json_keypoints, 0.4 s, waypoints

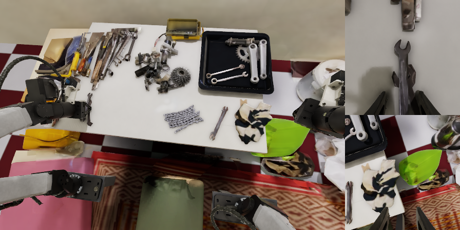R 287 -413 168, 38 -13 -91, -32 -95 0, 38. L 298 356 14, 42 0 -91, 1 -100 1, 45. Camera 102 -84 618, 32 9 -94, 12 -99 -6
{"right": {"points": [240.4, -398.1, 278.0, 295.7, -385.8, 168.3, 277.4, -440.8, 168.2]}, "left": {"points": [247.1, 356.6, 123.3, 298.0, 323.8, 14.7, 297.3, 388.7, 14.2]}}

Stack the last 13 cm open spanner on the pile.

{"right": {"points": [226.2, -406.4, 281.3, 280.9, -383.4, 172.8, 273.6, -442.2, 172.9]}, "left": {"points": [247.1, 356.6, 123.3, 298.0, 323.5, 14.7, 297.3, 389.0, 14.2]}}
